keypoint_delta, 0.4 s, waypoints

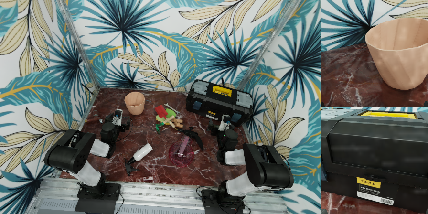R 373 688 463, 15 14 98, 99 -1 -15, 95. L -222 699 495, 8 17 98, 97 20 -12, 95. Camera 817, 2 77 63, 100 -3 0

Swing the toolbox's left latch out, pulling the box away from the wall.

R376512575549531503537535459
